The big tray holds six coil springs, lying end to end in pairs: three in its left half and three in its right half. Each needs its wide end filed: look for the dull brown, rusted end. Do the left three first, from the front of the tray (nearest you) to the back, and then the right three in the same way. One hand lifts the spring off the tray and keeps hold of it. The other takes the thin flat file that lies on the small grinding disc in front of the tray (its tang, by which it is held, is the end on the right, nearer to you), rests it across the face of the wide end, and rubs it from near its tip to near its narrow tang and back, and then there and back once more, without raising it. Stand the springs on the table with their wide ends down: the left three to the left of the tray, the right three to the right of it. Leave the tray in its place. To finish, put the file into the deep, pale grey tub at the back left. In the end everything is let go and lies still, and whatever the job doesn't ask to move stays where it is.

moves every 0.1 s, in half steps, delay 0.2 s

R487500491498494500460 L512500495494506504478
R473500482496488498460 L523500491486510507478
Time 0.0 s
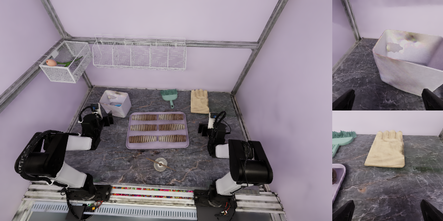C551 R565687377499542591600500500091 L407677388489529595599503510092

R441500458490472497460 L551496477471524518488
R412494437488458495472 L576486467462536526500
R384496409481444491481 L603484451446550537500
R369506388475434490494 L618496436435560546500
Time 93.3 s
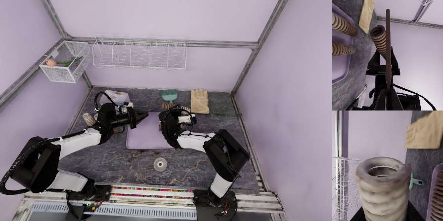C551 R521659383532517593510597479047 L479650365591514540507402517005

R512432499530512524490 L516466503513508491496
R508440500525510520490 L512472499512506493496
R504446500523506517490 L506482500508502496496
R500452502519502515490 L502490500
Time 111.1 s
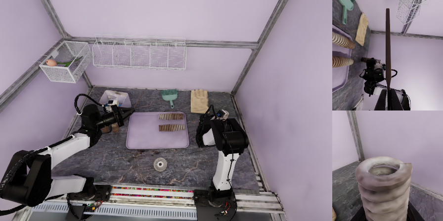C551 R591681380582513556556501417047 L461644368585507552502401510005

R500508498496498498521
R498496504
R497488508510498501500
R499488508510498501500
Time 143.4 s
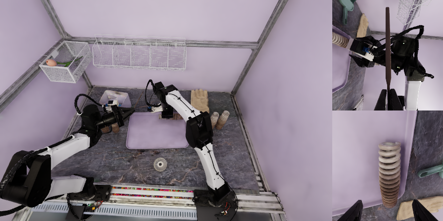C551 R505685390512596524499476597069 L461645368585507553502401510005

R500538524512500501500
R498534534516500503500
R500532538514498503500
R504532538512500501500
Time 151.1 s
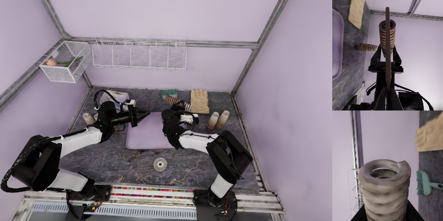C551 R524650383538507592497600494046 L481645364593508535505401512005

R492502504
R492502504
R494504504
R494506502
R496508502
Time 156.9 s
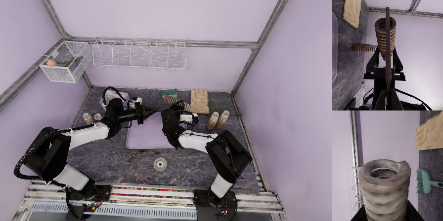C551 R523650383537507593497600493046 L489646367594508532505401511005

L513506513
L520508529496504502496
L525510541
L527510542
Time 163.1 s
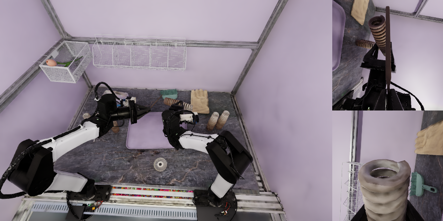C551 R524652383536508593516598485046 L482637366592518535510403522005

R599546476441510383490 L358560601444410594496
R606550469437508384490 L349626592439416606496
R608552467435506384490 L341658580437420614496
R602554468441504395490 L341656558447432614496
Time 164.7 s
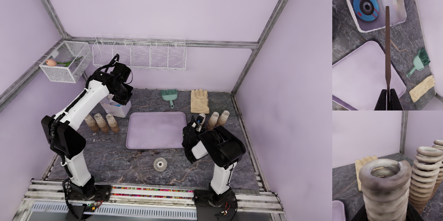C551 R554678375550513585586503449046 L450650390506589544546458578005

R519528489492508493490 L475494510505492512496
R519526489492508493490 L482494507504494508496
R519526489492508493490 L488498505502496504496
R517524489492508495490 L492500502
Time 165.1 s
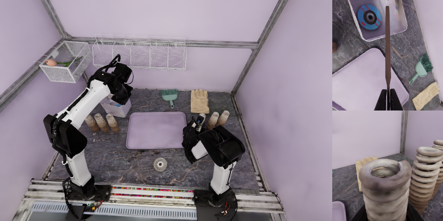C551 R554679375550512586586504449046 L447651392499589546547460579005

R515514491496506496490 L496502500
R512510493496506496490
R508508494496504496490
R504508496496502496490
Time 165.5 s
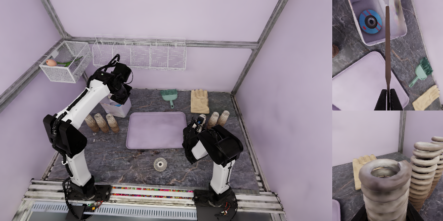C551 R556680374552513584585502447046 L445650392497588547546460579005

R502508498
R500508498
R500508498
R500508498
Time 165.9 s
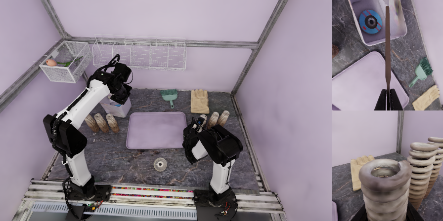C551 R556680374553512584584501446046 L445650392497588547546460579005

R500508498
R500508498
R500508498
R500508498 L504496502
R500508498 L502496502
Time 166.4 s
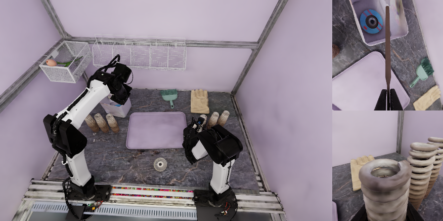C551 R556680374553512584584501446046 L445651392497589546547461579005

R500508498 L502496502
R500508498
R500508498
R500508498
R500508500
R500508500496500498524 L496500502
R500506500496500498524 L490506505498500496496
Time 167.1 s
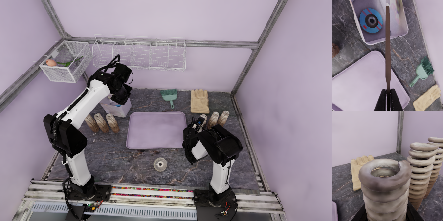C551 R556680374553512584584501446046 L445651392497589546547461579005

R500506500496500498522 L479516511494500492496
L469526514489500489496
R494492496 L463542520485502485496
R489488491 L463556524479506483496
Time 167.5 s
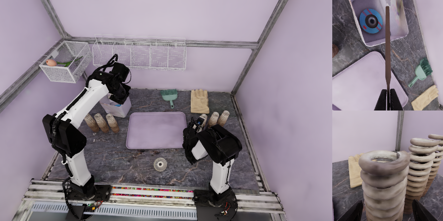C551 R557682373554514583584498446068 L443651393499589545544460580005

R481480477 L470568528477508481496
R472470464506500504500 L474570530475508480496
R459446452508498505500 L480560531479510477496
R458432444508500507500 L482548531481510477496
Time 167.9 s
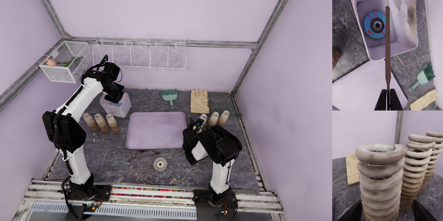C551 R556683371555515582584495445069 L435659397506593537539464585005

R467424446506504508500 L484544525481510479496
R475430447504506506500 L487544519481508479496
R486452461 L491540509481508483496
R490464473 L492538502483508485496
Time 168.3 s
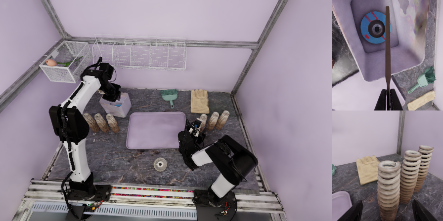C551 R549672363552512584585500448069 L430666405516594530535466587005

R493476486 L496530500485508489496
R494480494 L498526498487506491496
R494482498 L500520496488506493496
R492480502506500506500 L500518494490504493496
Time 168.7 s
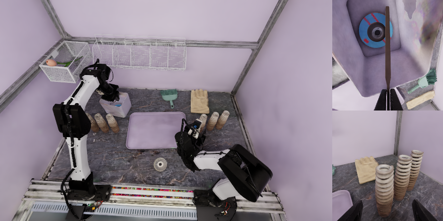C551 R548668359554513583584496446069 L427671407522594525534469589005

R490478503508498507500 L501514492490504495496
R490476505509498509500 L501512490492504497496
R490478505508498507500 L503512490492504499496
R492484504506500506500 L503512490492504499496
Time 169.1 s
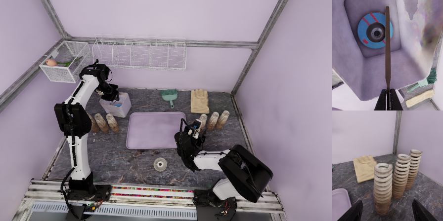C551 R548669358555514583584495445069 L427672408525594523534469589005

R496496500 L503512490492504499496
L503512490494504498496
L503512490494502498496
L501510492
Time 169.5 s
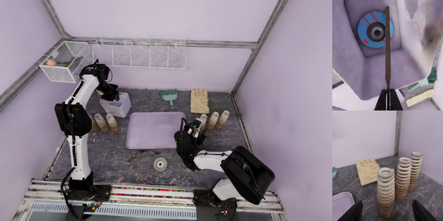C551 R547666359554513583584499445069 L427672408525594522534470589005

L502508494
L500508494
L500508496
L500506498
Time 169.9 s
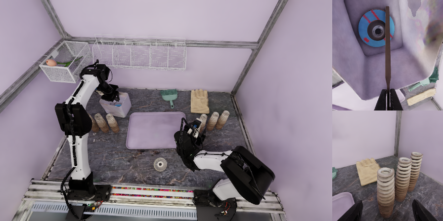C551 R547666359554513583584499445069 L427672408526594521535471589005

hold
hold
L500500500500500500514
L500500500500500500514
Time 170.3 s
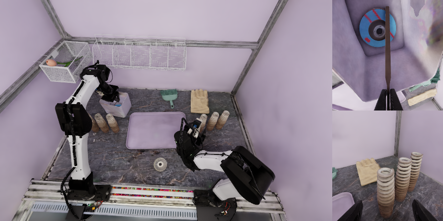C551 R547666359554513583584499445069 L427673407526594520535472589005

L500500500500500500511
hold
hold
hold
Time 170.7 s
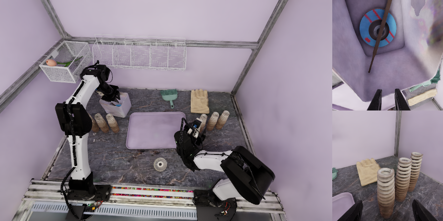C551 R547666359554512583584500445069 L427673407526595520535472589017

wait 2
L498494498
L496488498
L500472492502500504500
L501456488506500506500
L515436477515500515500
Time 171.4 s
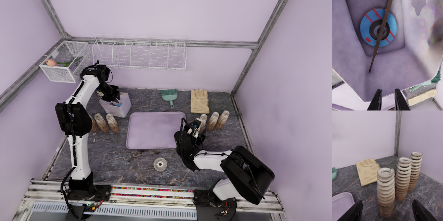C551 R547666359554513583584499445069 L427673407526595519535472589017

L530414464525500520500
L549392449536500532500
L567374450548500537500
L560382460552496537500
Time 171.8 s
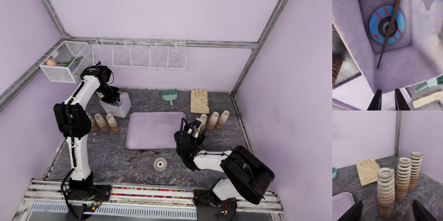C551 R547666359554513583584499445069 L429671401520596518538475589017

L546400469550490535500
L523426485540486528500
L506440498533484522500
L493452508525486512500
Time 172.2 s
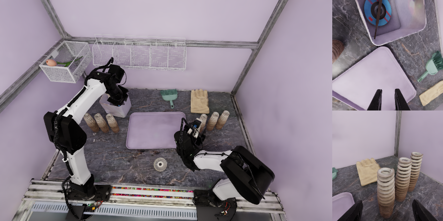C551 R547666359554513583584499445069 L443657390507594534549467581017

L489458509520488507500
L488458507518490503500
L492460506518492501500
L494460504516494501500
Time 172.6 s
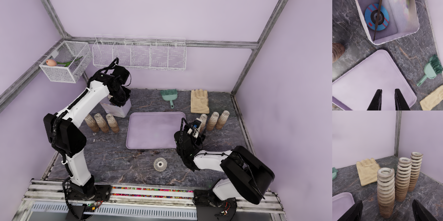C551 R547666359554513583584499445069 L443656390499592540549466580017

L494460504516494501500
L496462504514496499500
L498472504510496499500
L500486504
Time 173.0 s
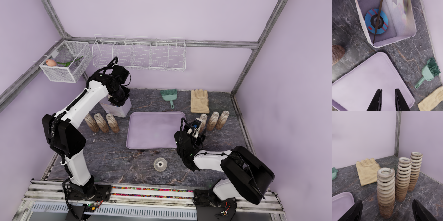C551 R547666359554513583584499445069 L442653391497590543547463580017

L502498504
L504500504
L504500504
L504500504
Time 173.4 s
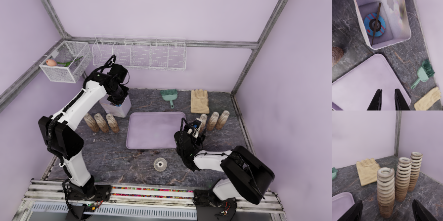C551 R547666359554513583584499445069 L441651391496589546546460580017

hold
L502504502
L502506500
L502508500
L502508500
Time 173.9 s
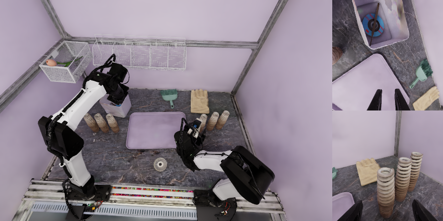C551 R547666359554513583584499445069 L442650391497588547546460579017

L500508500
L500506500
L500506500
L500506500
L500506500
L500504500
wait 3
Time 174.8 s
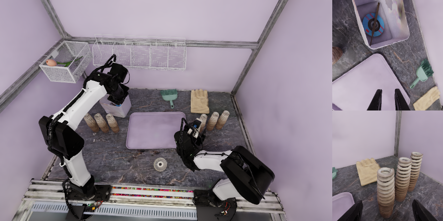C551 R547666359554513583584499445069 L442650391496588547546460579017

hold
hold
hold
hold
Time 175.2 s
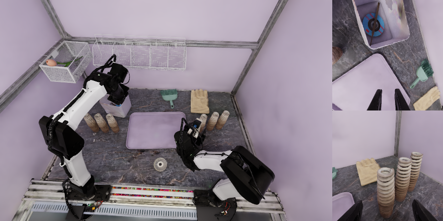C551 R547666359554513583584499445069 L442650391496588547546460579017

hold
hold
hold
hold
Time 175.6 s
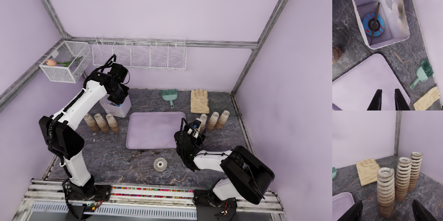C551 R547666359554513583584499445069 L442650391496588547546460579017

hold
hold
hold
hold
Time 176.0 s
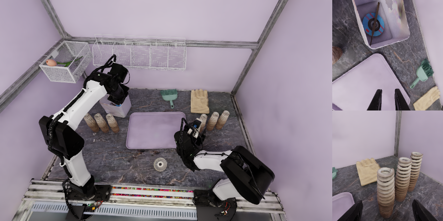C551 R547666359554513583584499445069 L442650391497588546546460579017

done
